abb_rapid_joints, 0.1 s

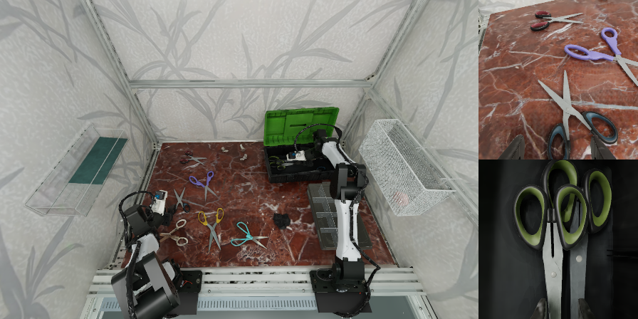R joints -3 149 129 -54 -32 -100, 561 -239 36, 27 53 -81, 92 10 38, 23. L joints 35 61 14 10 36 32, 277 376 93, 86 -12 -50, -19 -98 -10, 50. Camera -111 52 879, 63 1 -77, 0 -100 -1
T_ROB_R: MoveAbsJ [-2.9,148.6,129.3,-53.9,-32.4,-99.9], vmax, fine, tool0;
T_ROB_R: g_MoveTo 22.9;
T_ROB_L: MoveAbsJ [34.6,60.6,13.5,9.7,36.2,31.6], vmax, fine, tool0;
T_ROB_L: g_MoveTo 50.2;

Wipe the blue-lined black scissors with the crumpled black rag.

T_ROB_R: MoveAbsJ [-2.9,148.4,129.4,-54.3,-32.9,-99.6], vmax, fine, tool0;
T_ROB_R: g_MoveTo 23.4;
T_ROB_L: g_MoveTo 51.0;
